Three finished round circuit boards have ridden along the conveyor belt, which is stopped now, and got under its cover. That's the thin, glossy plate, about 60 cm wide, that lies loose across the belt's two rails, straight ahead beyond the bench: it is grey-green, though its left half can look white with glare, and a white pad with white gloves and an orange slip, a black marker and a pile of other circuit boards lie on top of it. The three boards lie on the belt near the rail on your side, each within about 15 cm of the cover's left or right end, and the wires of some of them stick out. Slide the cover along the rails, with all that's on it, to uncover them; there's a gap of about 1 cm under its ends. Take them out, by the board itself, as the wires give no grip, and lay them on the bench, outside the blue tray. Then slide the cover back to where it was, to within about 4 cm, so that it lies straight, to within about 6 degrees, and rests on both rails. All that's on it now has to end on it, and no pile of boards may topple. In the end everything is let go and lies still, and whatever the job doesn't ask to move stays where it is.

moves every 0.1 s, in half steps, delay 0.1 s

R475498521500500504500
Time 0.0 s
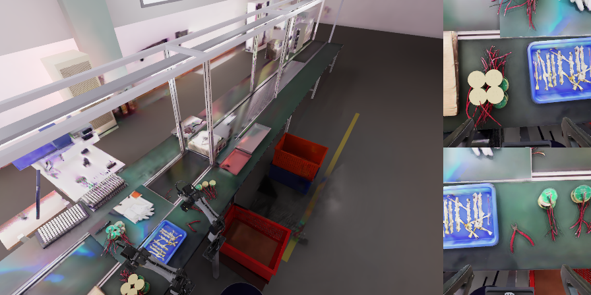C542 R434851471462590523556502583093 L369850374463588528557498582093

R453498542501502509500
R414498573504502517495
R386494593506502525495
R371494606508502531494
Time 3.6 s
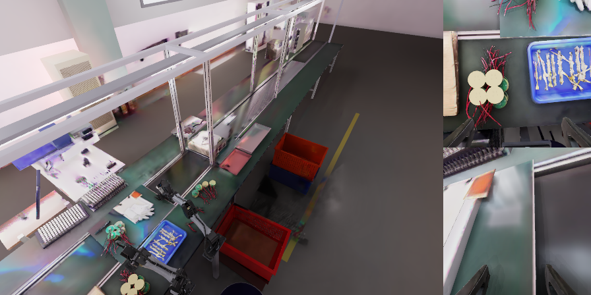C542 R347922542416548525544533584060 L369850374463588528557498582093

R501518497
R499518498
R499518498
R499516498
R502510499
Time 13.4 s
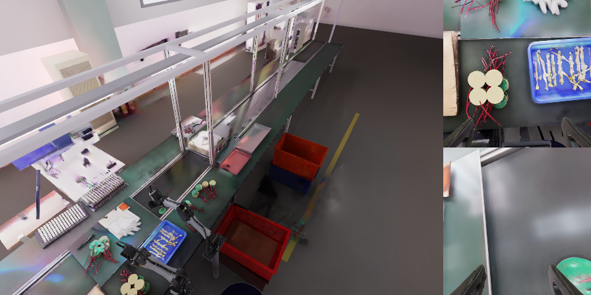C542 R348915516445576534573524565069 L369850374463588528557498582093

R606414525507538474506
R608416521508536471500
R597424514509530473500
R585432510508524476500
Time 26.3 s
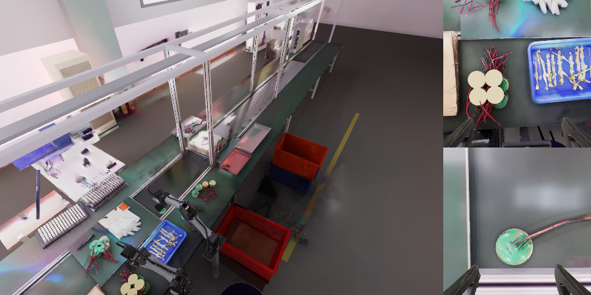C542 R367910505465591523556500583080 L369850374463588528557498582093

R502508499
R503510501
R502508499
R502508499
R503508501
R503508501
R502508499
R503508501
R502508499
R502508499
R502508499
R502508499
R496528500
R491546501
R487564501
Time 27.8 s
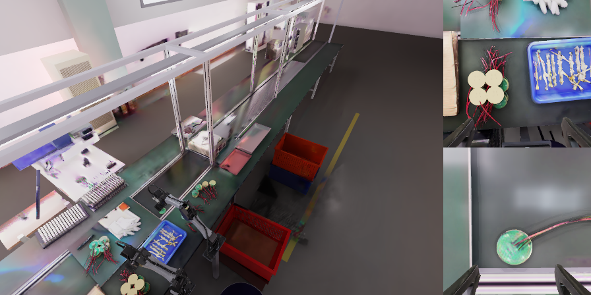C542 R366910506465591524555500583080 L369850374463588528557498582093

R485582498
R489582498
R493574497
R496558500
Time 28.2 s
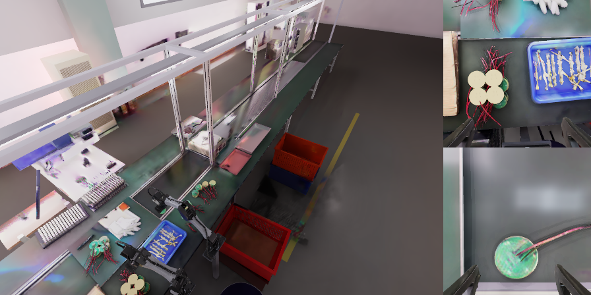C542 R365920505465591523555500584080 L369850374463588528557498582093

R497548502
R497548502
R498550501
R505552497497502495500
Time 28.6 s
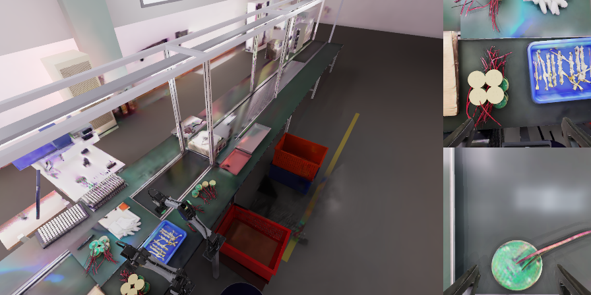C542 R364923506464590523555500584080 L369850374463588528557498582093

R514550491495502492500
R517550489493502488500
R518550487493502488500
R515544490493502488500
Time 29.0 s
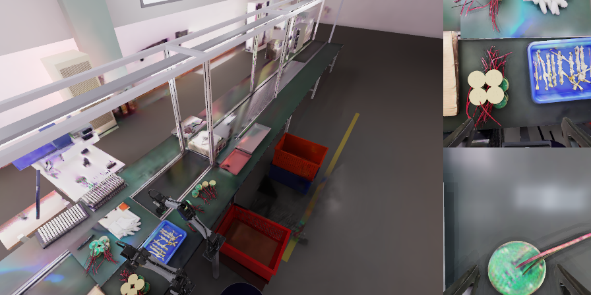C542 R365926505466591522555500584080 L369850374463588528557498582093

R515538490494502490500
R514534491495502492500
R514534491495502492500
R514534491495502492500
R514534491495502492500
R514534491495502492500
R514532491495502492500
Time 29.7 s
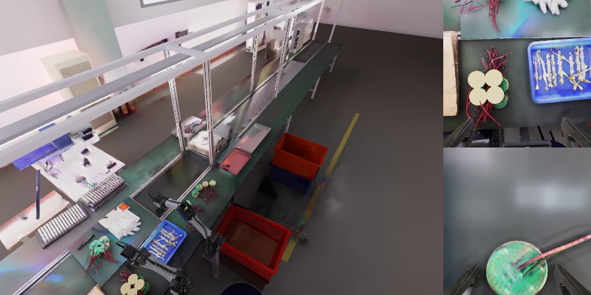C542 R365927505466591522555500583080 L369850374463588528557498582093

R512532493495500492469
R512532493495500492469
R514532491495500492483
R515532490495500492491
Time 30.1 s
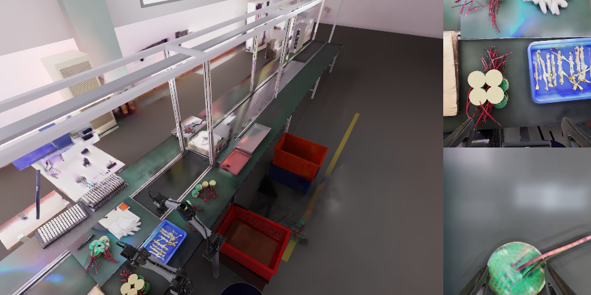C542 R365927505466591522555500583059 L369850374463588528557498582093

R514532491495500492491
R514532491495500492491
R514532491495500492490 L470498512506500501500
R514532491495500492490 L440496524509498504500
R498490501501500502490 L391496541516498506493
R482446513506500510490 L358496552523498509493
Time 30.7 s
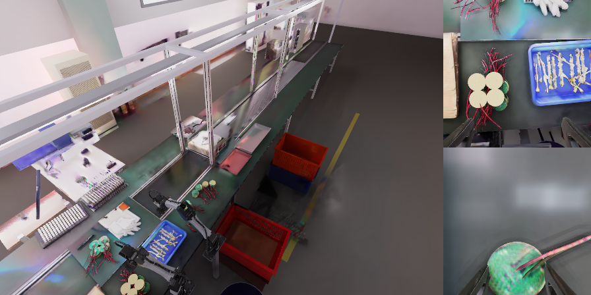C542 R365927505466591522555500583059 L362851376463588529557496582091

R477414517510500515490 L337498553527498513492
R472382520512500519490 L330500553530498514495
R487360513511500517490 L329506547532498517493
R505342504509500514490 L329510544532500517495
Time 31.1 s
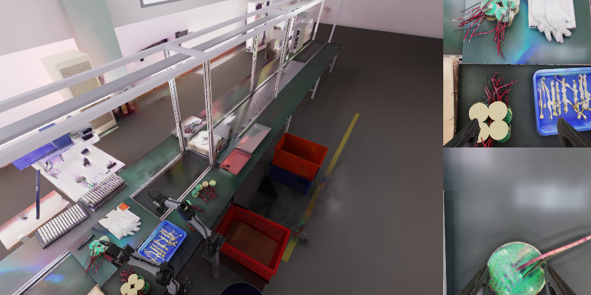C542 R364923506465591523555500583059 L336855383460584537555489583081

R545362486505500508490 L331520536532500517493
R572380476505500508490 L328524531533502519495
R600414460504500507490 L331536522532502520492
R605442460505498508490 L334544515532502520494
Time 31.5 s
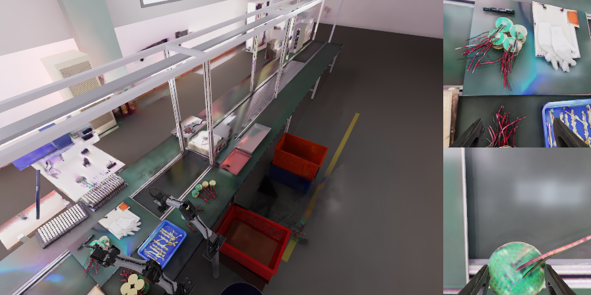C542 R376914498470593519555500583059 L310863386455576547554482582073

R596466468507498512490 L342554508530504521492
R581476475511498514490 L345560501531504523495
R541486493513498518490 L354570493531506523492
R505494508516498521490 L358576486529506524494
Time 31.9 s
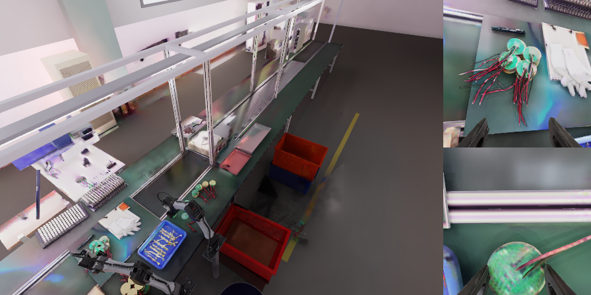C542 R396920488476596515556501583059 L286877385450567555555476580063

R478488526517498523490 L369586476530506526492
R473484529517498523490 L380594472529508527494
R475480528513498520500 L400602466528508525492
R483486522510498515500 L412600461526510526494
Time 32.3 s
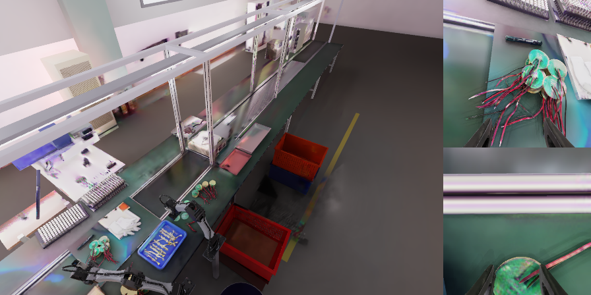C542 R395923489470593520555500583048 L267897379445555562557471577053

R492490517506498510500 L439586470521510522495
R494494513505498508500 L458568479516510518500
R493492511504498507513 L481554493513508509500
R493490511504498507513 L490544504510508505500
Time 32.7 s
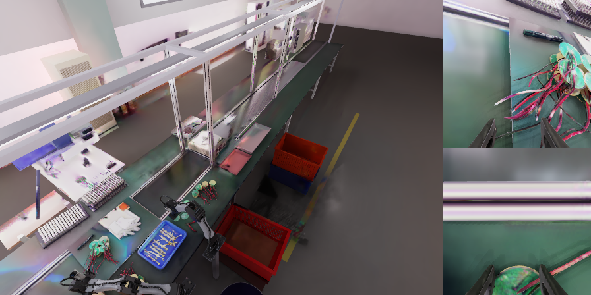C542 R395925489469593521555500583053 L260914373443548566560469574049

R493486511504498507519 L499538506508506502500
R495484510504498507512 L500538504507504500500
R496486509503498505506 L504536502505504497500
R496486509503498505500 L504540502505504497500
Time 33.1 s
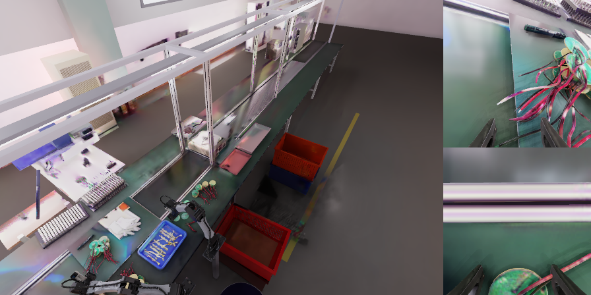C542 R394924490468593521555500583071 L260918374444547568561468573049

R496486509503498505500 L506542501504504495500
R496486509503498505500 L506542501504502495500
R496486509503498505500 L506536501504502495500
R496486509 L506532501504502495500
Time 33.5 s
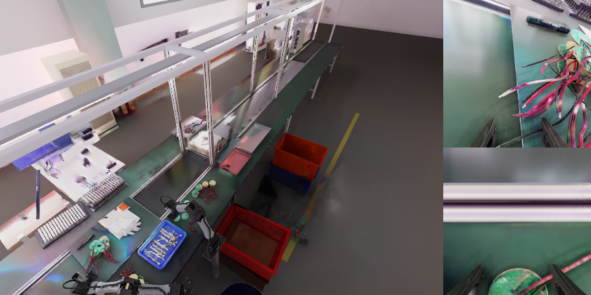C542 R394925490468592521555500584071 L260922374445548568560467573049

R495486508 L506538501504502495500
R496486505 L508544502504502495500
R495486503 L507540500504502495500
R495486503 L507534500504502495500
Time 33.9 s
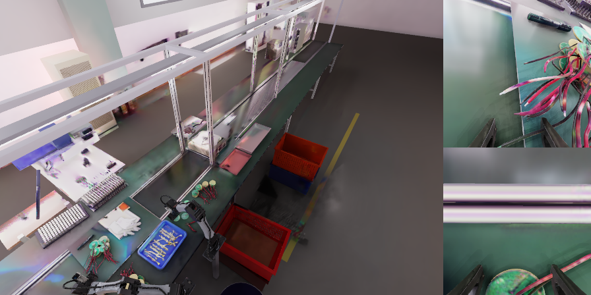C542 R394924490468592521555500584071 L260923374445548568561467572049

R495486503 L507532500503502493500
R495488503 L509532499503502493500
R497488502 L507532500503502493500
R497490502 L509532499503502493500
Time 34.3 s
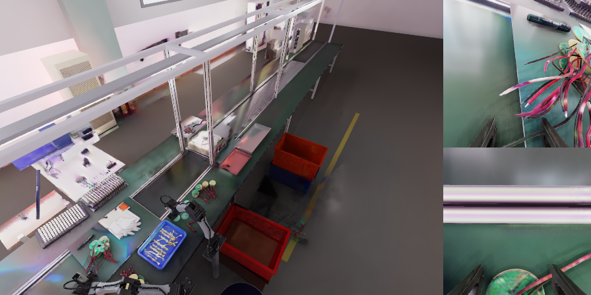C542 R394924491467592521555500584071 L260923374445547568561467572049

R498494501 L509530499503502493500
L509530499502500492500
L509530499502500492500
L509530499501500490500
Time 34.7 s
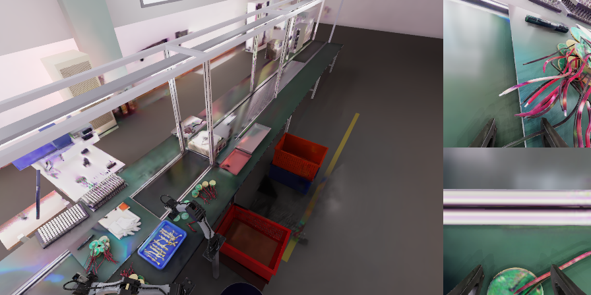C542 R394923491466592522555500584071 L260923374445546570562466571049

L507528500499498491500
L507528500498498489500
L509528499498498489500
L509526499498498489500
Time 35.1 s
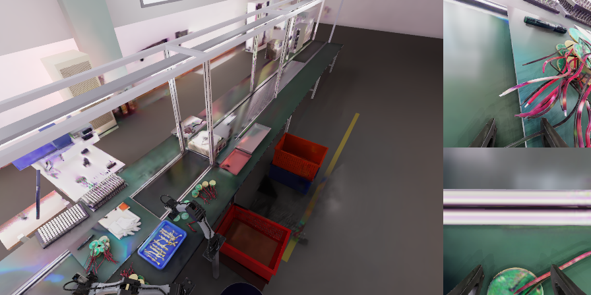C542 R394923491466592522555500584071 L260923374445545571563466570049

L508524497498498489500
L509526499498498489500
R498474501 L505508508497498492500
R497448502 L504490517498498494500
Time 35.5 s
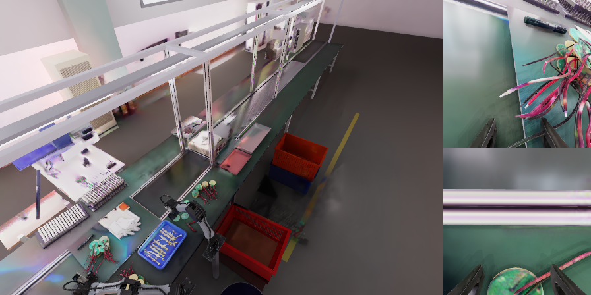C542 R394923491466592522555500584071 L260923374445545571563466570049

R497414502 L503490524498496494500
R494388506 L504492528497496495500
R500394500 L506492536
R510414494 L510492546
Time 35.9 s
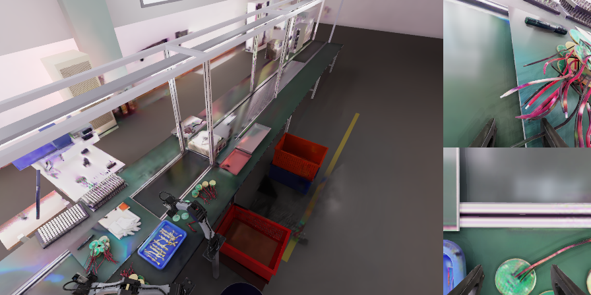C542 R392908492463590524555500584071 L260923375445545570562466571049

R518458487493500493500 L512488556500502496500
R518488487493500493500 L514484567501506497500
R515500490495500492500 L526476583504514495500
R508500495497502495500 L535468592508522495500
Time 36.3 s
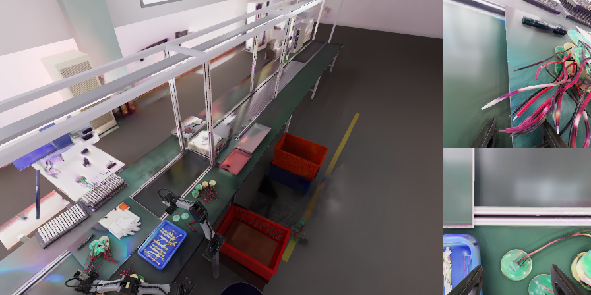C542 R393903491465591523554500584071 L260923381445545570562466570049

R506498498 L547438612515534502500
R504496500 L557408632521544508500
R503496501 L574372661527558516500
R499494503 L593340692534572524500
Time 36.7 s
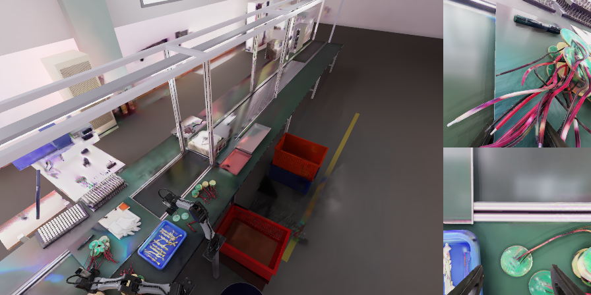C542 R394903490466592521554500584071 L261923383446545571563465570049

R498494504 L603332707534576524500
R498496504 L612326725536580522500
L619326744534580521500
L626324761534580521500
